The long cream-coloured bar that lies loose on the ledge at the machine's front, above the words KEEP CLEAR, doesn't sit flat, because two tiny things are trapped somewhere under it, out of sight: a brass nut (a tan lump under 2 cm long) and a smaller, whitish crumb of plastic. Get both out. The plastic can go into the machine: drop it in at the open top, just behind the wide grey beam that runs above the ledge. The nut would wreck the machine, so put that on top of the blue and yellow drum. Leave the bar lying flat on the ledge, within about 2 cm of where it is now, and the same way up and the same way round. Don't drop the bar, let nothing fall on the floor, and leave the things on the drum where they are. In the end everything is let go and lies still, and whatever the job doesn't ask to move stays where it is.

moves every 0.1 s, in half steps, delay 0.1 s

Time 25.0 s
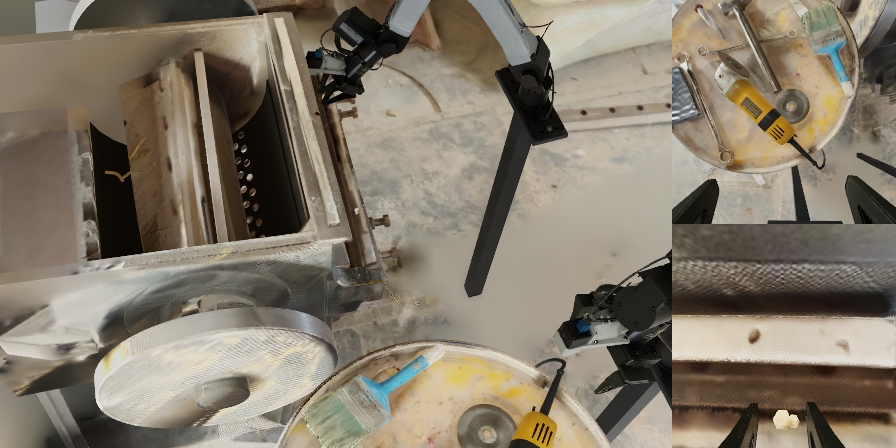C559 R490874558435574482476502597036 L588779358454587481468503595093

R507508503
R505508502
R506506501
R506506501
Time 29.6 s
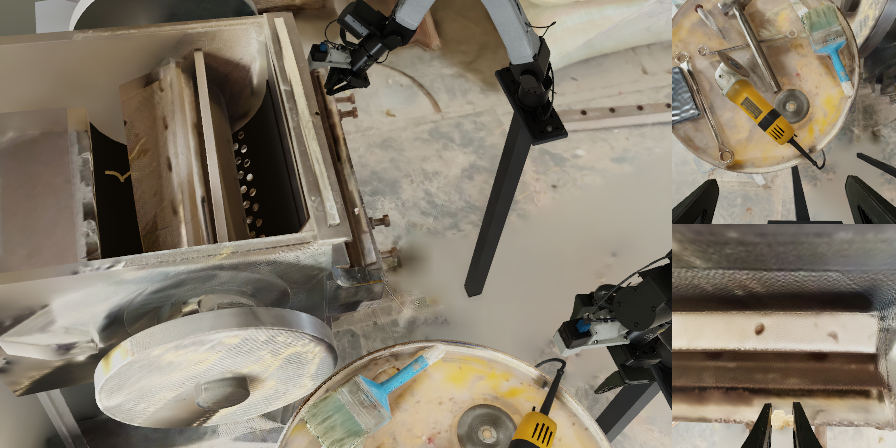C559 R494869559436575483477502597016 L588779358454587481468503595093

R510490493500498500500
R522480486500496500500
R542466469501490498500
R567468453501486494500
R577478440500484491500
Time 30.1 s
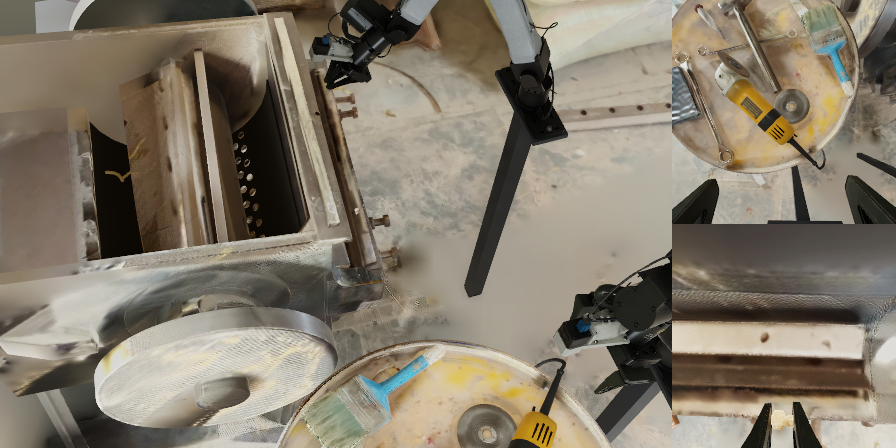C559 R495862558434573483476500597016 L588779358454587481468503595093

R574484432500484491500
R572492422498482490500
R570498422498484490500
R565506417498484490500
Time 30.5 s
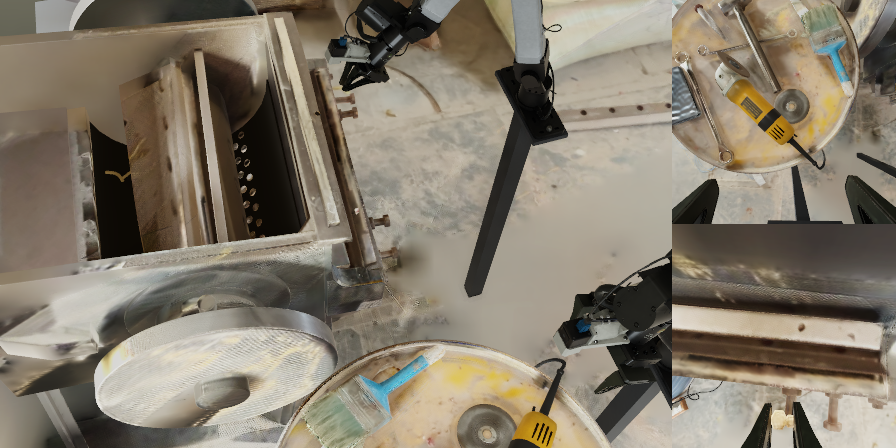C559 R504854547435573478467499594016 L588779358454587481468503595093

R563512417499486488500
R562518416499488487500
R562522420499490487500
R561522426501494487500
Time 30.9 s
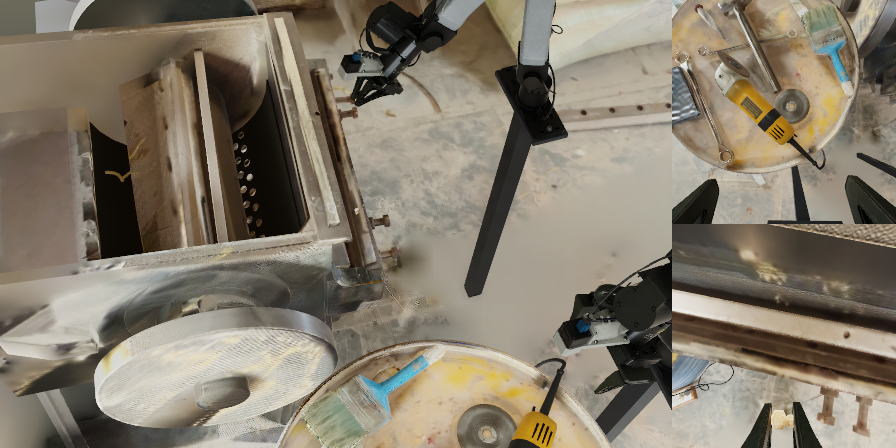C559 R510851532438572470455499589016 L588779358454587481468503595093

R562524429502496486500
R559522430502496486500
R556522433504496486500
R559524436504498486500
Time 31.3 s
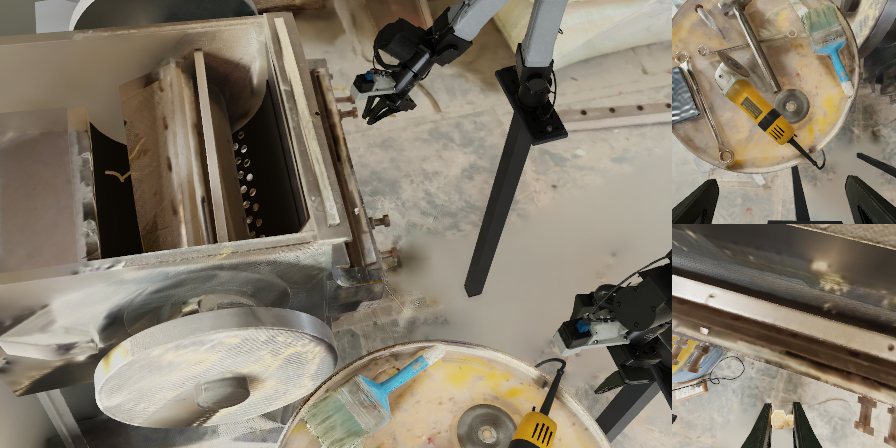C559 R516849518441572464448499585016 L588779358454587481468503595093

R558526438504498486500
R559526441504498486500
R558526443506498485500
R558526443506500485500
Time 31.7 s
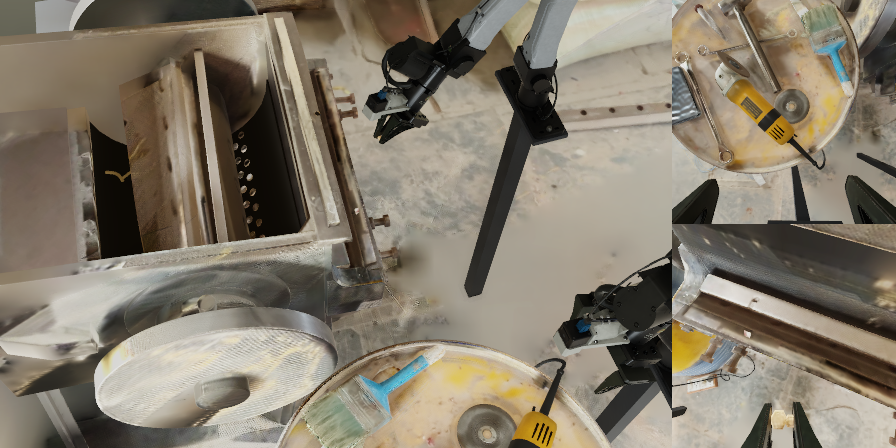C559 R523847504445572459440500580016 L588779358454587481468503595093

R554524443508500488500
R553524445508500488500
R550522448508500488500
R545518448509500491500
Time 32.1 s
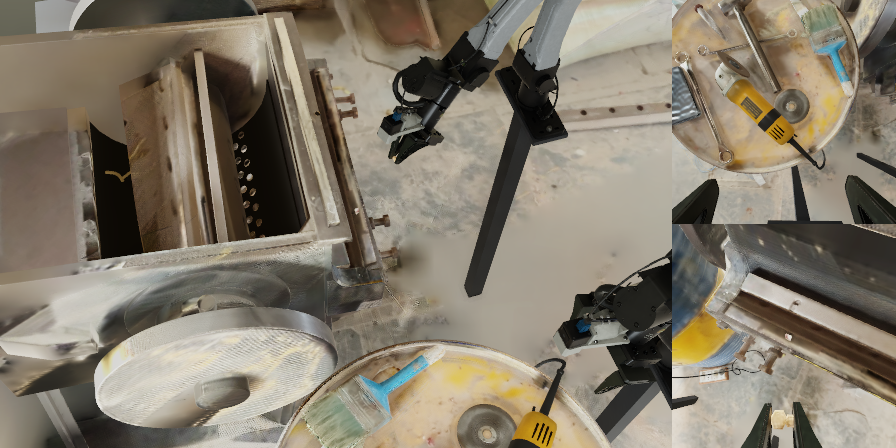C559 R531848491450574456434501575016 L588779358454587481468503595093

R538510445507500494500
R531504439506500496500
R528502438506500496500
R529506439506500496500
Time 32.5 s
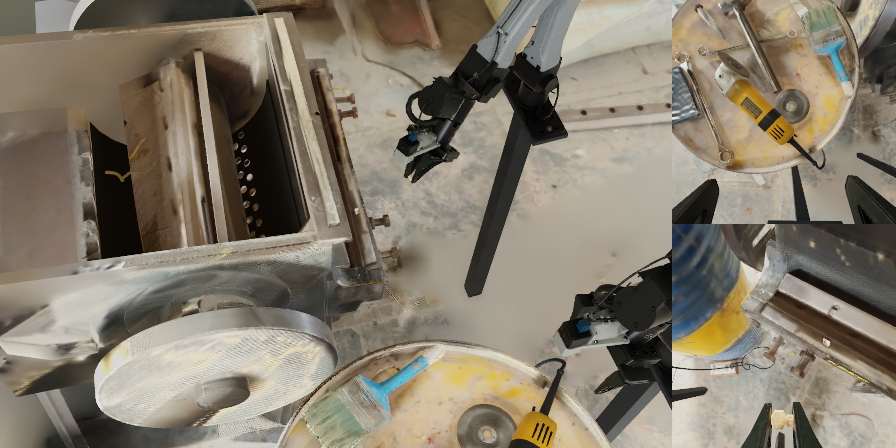C559 R537845479454575452429501570016 L588779358454587481468503595093

R531514439509500495500
R533520440510500493500
R530520441511500494500
R529518440511500496500
